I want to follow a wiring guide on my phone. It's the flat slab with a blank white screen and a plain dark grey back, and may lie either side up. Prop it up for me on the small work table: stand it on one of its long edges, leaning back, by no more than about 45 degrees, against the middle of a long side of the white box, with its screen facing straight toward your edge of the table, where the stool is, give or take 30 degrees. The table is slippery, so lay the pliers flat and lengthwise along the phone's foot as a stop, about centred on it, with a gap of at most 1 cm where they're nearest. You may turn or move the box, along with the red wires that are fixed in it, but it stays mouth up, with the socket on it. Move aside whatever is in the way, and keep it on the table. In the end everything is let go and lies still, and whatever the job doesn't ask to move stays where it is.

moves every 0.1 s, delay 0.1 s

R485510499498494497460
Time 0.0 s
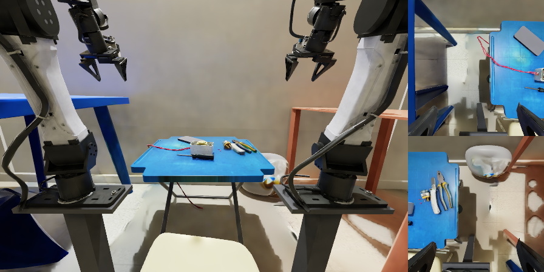C515 R588489392498586550600503499092 L407491395500586552600499502092

R469520498496487494460
R451530497494480491467
R444533496495477490485
R442535496495476489493
R443536496495477489500
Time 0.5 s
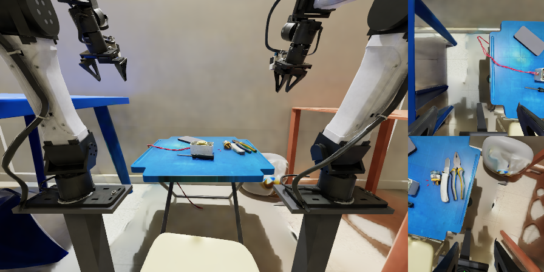C515 R570500392492591541596496526038 L407491395500586552600499502092

R442537496495476489500
R441541498494476490500
R441543498493475491500
R440543498494474491500
R439542497494472492500
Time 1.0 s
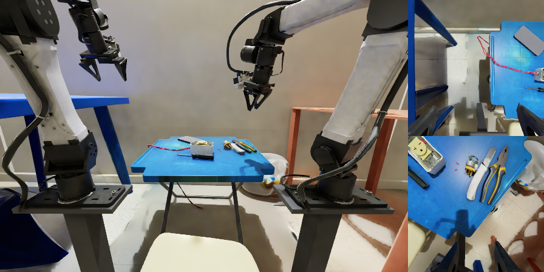C515 R543517392490595529578490562038 L407491395500586552600499502092

R438542496494470493500
R437542495494469494500
R435541495495468496500
R434536497496468498500
R433530498496468501500
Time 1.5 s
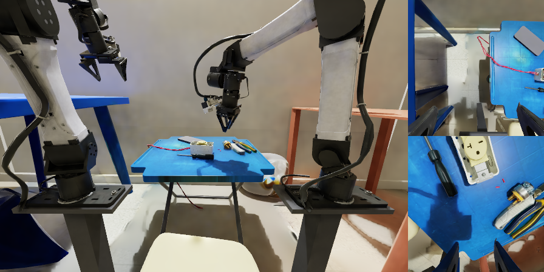C515 R518537391492599515547490588038 L407491395500586552600499502092

R442521499497473503500
R452515498497478504500
R468505499499486504500
R478498500500491505500
R484495500500495504500
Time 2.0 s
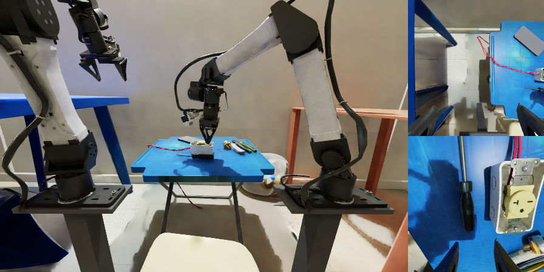C515 R502547391491599508521494598038 L407491395500586552600499502092

R485494501500496504500
R486495501500497504500
R488496499500497504500
R490497498500498503500
R493498499
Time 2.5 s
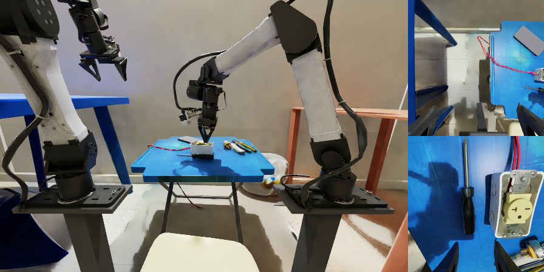C515 R500546391488599508518494598038 L407491395500586552600499502092

R496499501
R499500501
hold
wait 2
R500512500498500497500
R499525498496500495500
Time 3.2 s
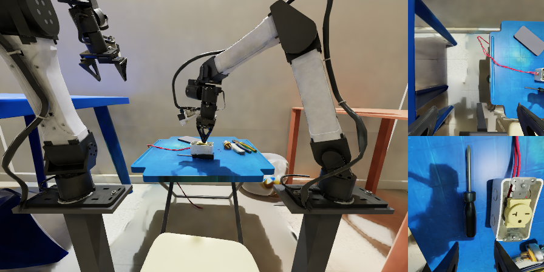C515 R498546391487599508517495598038 L407491395500586552600499502092

R499539497494500493500
R500544495493500492500
R501537494494500493500
R500530495495500494500
R499515497498500497500
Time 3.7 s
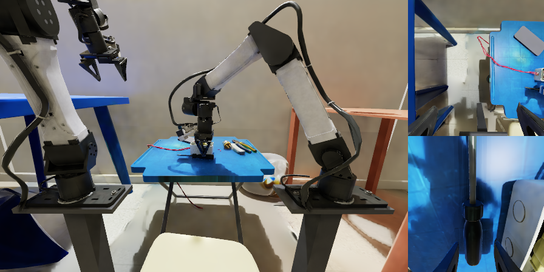C515 R498561390497600499516501599038 L407491395500586552600499502092

R499506499
hold
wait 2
R500499499500501500494
R500499499500501500494
R500499500500501500488
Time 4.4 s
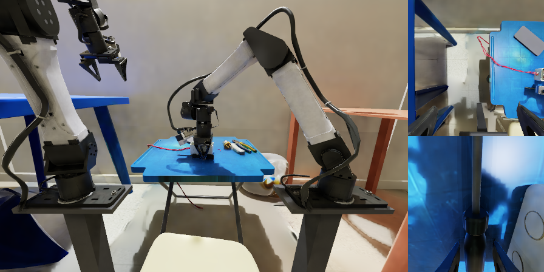C515 R498564390498600498516502599034 L407491395500586552600499502092

R500499500500501500488
R500499500500500500488
R500499500500500500488
R500499500500500500494
R500499500500500500494
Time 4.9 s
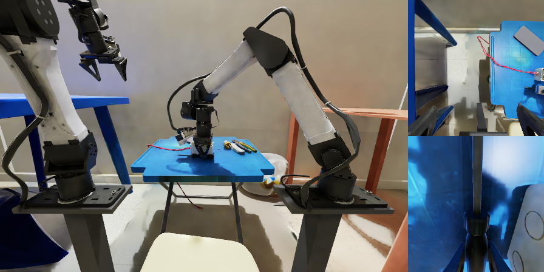C515 R498564390498600498516502599025 L407491395500586552600499502092

R500499500500500500494
R500499500500500500504
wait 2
R500482501503500503500
R499464501505500506500
R514446499508509510500
R529434498510519513500
R552454494507531511500
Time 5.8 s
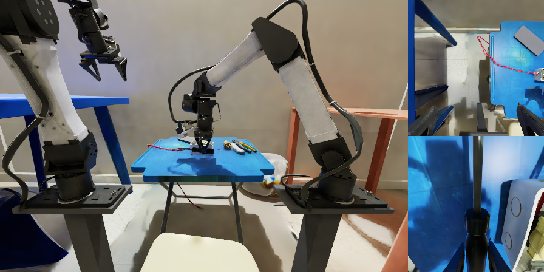C515 R499554389492600503519499598025 L407491395500586552600499502092

R567482495502540507500
R576507494497546504500
R576516492495547503500
R562523492494540500500
R550530493492533498500
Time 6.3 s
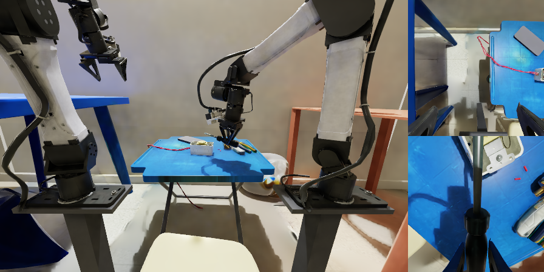C515 R525548385487598512564499577025 L407491395500586552600499502092

R532539493491522495500
R522542493489514493500
R514539492490508493500
R513534492491505493500
R512521493494503496500
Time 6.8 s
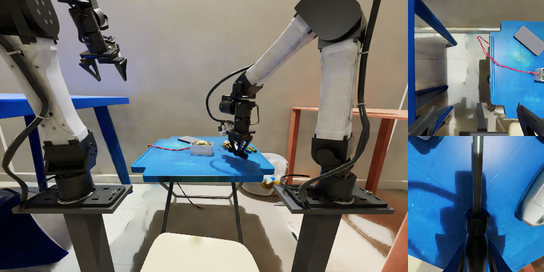C515 R533560384495600504580502560025 L407491395500586552600499502092

R511513495496502497500
R510508496498502498500
R509508496498502498500
R509508496498502498500
R509508496498502498500
R508507496
R506505497
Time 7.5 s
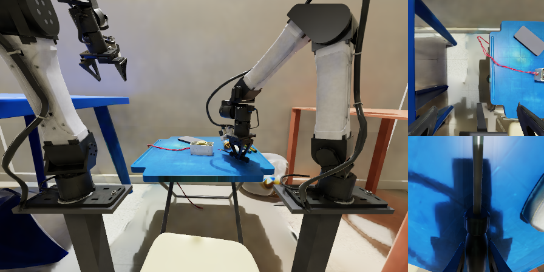C515 R535563383497600501581502559025 L407491395500586552600499502092

R503503499
R502501500
hold
hold
hold
R500500500500500500520
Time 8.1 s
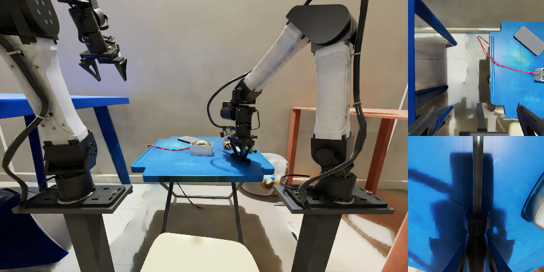C515 R536564382498600500581502558025 L407491395500586552600499502092

R500500500500500500520
R500500500500500500512
hold
hold
hold
R500482503505500504520
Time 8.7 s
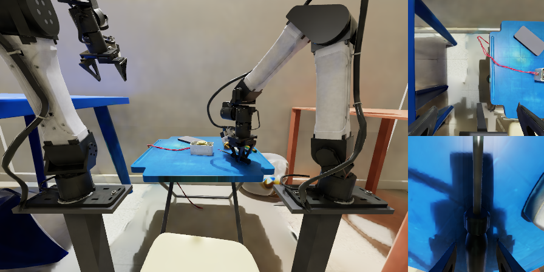C515 R536564382498600500581502558043 L407491395500586552600499502092

R499464507510501507520
R506459532511506507510
R514463554509510505500
R520472572506513503500
R520477576504512502500
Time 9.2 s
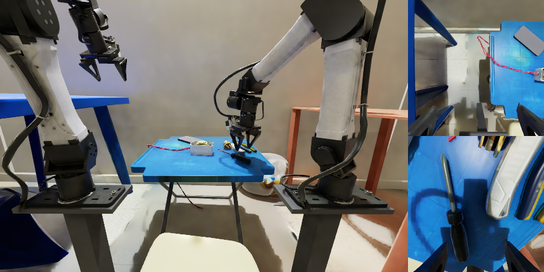C515 R540554393493599509588502548063 L407491395500586552600499502092

R520480574504511501500
R518480572504511501500
R514481558504508501500
R510484547504506501500
R504488527503502501500
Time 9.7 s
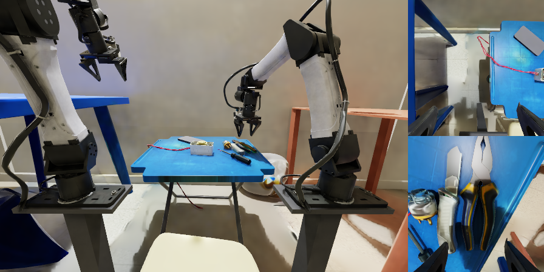C515 R549549420494599512595502530063 L407491395500586552600499502092

R500491515
R498493507
R497492506
R498493506
R498495505
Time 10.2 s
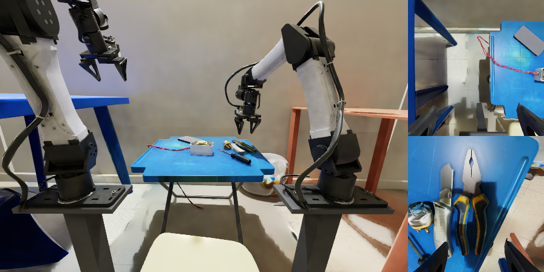C515 R550547424494599514596502528063 L407491395500586552600499502092

R499497502
hold
hold
hold
hold
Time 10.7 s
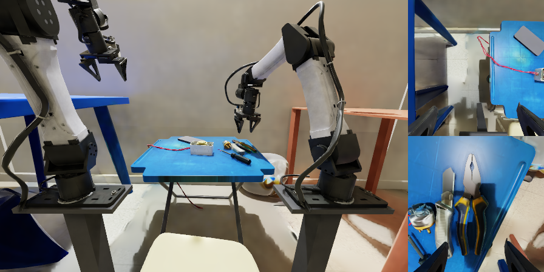C515 R550546425494599515596502529063 L407491395500586552600499502092

R499513498497500499500
R499526497494501498500
R498537495492501498500
R498540495492502498500
R498537494493502498500
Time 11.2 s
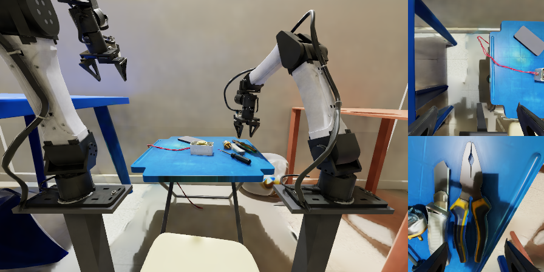C515 R550554424496600508596502529063 L407491395500586552600499502092

R499536492492502498500
R499526492494502498500
R498515493497502499500
R498512494
R498512494498502500500
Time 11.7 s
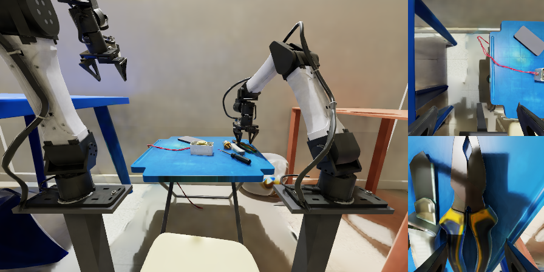C515 R550561424497600503596502529063 L407491395500586552600499502092

R498511493497502499500
R498511492497502499500
R498511493497501499500
R499511493
R500510492497500499500
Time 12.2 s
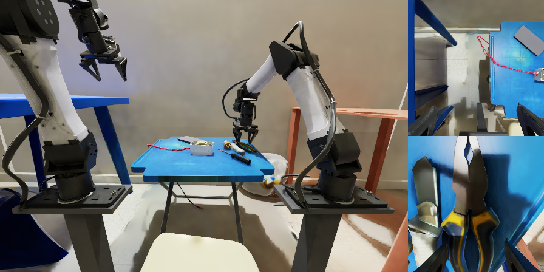C515 R550562424496600504596503527063 L407491395500586552600499502092

R501510492497500499500
R501510492497500499500
R501510492497500499500
R501510492497500499500
R500497493499500500500
R500484495502500500500
R500483493502500500505
R500482491502499500505
R500483492503499500500
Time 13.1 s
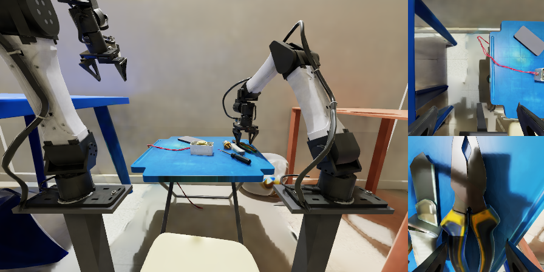C515 R550562423496600503597503526067 L407491395500586552600499502092

R500481495505499501500
R499477500506499501500
R498475505507499502500
R498475507507500502500
R498475507507500502500
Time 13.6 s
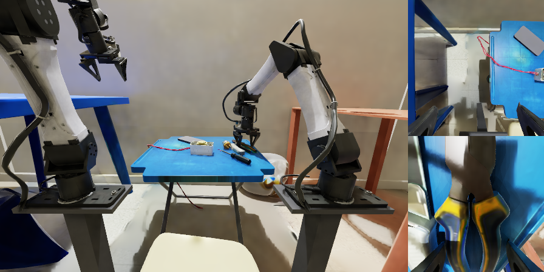C515 R550564419497600499597503526068 L407491395500586552600499502092

R498475507507500502500
R498475507507499502500
R498478506506499501500
R498486504504499501500
R499494502
R500498501
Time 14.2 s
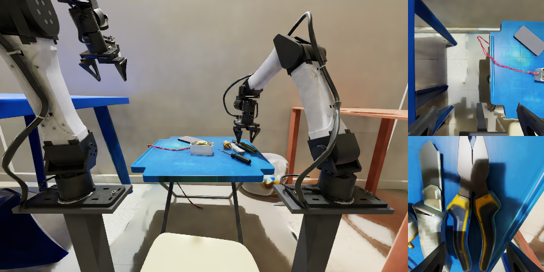C515 R550559420496600505596503526068 L407491395500586552600499502092

hold
R500498501
R500498501
R500498501
R500498501
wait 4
R500505501499500499500
R500512500498500499500
R500517499496500499500
R500523498495500498500
R500522499495500498500
R500521499496500498500
R500517500497500499500
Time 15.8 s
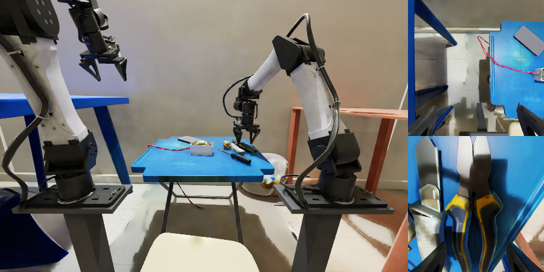C515 R550560420496600504596503527068 L407491395500586552600499502092

R500515500497501499500
R500515500497501499500
R500515500
R501513499
R500507500
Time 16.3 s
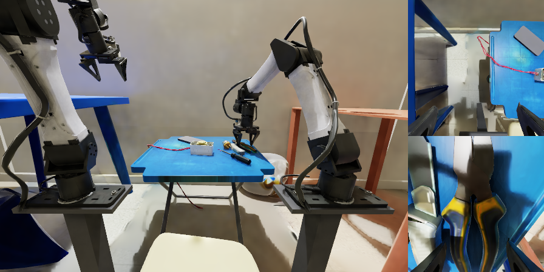C515 R550563420497600502596503527068 L407491395500586552600499502092

R500503500
hold
hold
R500501500500500500491
R500500500500500500491
R500500500500500500482
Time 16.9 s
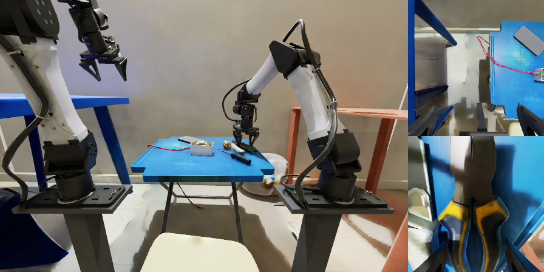C515 R550564420497600501596503527062 L407491395500586552600499502092

R501500500500500500482
R501500500500500500482
R501500500500500500491
R501500500500500500491
R501500500500500500491
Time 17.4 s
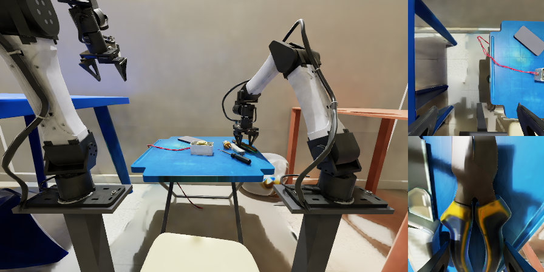C515 R550564420497600501596503527059 L407491395500586552600499502092

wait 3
R500481502504500501490
R500462503508500502490
R493440497513496504490
R486418492518491505490
R467424477517479505490
R452446461512468503490
R443475448505461500490
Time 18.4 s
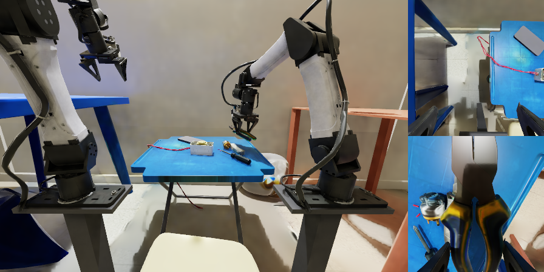C515 R544545418493598516593501537059 L407491395500586552600499502092

R442491445502458498490
R443492446502458498490
R444487449504457499490
R444486450505457500490
R445489450505457501490
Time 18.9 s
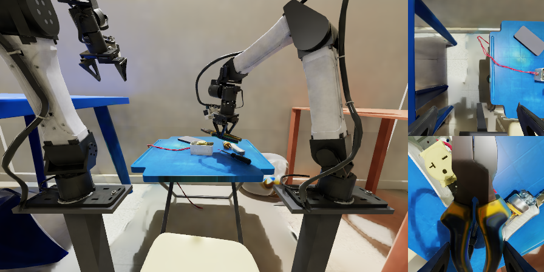C515 R517544399489599511559498581059 L407491395500586552600499502092

R453507458501463498490
R460526467498469496490
R476536482495481494490
R486535493495489494490
R491513500498494498490
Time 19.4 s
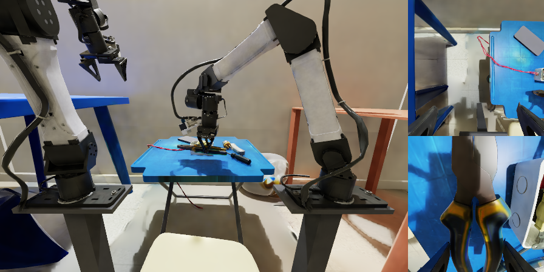C515 R502556385494600502522499598059 L407491395500586552600499502092

R490497503501496503490
R489488503502497505490
R490487503502497505490
R491487502502498504490
R492487502502498504490
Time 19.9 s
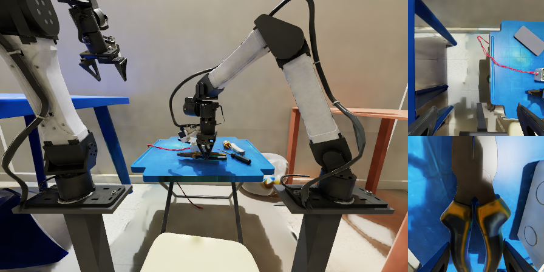C515 R501560385497600500519501598059 L407491395500586552600499502092

R493489501502498503490
R496491499501498503490
R496492499
R498492500
R498492500
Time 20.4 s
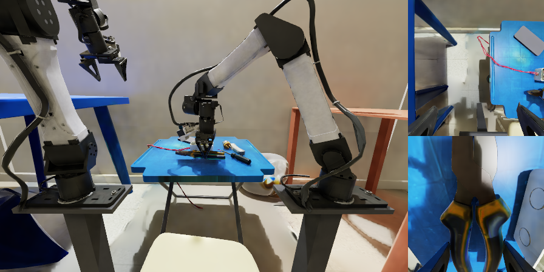C515 R500559386495600501517500598059 L407491395500586552600499502092

R498494500
R499497499
hold
hold
hold
